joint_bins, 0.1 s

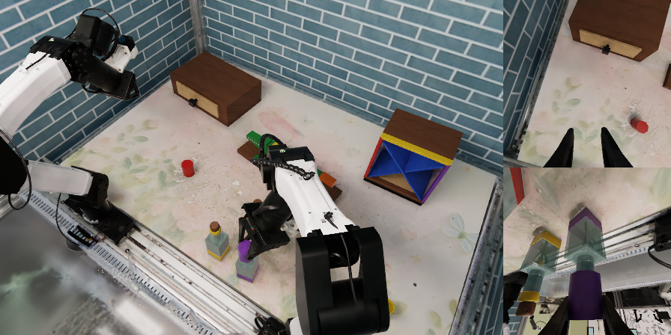R joints 44 84 61 -76 -28 71, 96 -105 136, -42 25 -87, -50 -87 0, 33. L joints 16 58 60 -57 1 1, 250 372 226, 55 15 -82, 25 -97 -1, 30. Camera -164 -296 817, 51 35 -78, 57 -82 0

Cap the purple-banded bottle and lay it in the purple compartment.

128 127 132 120 128 128 39 128 128 128 128 128 128 82
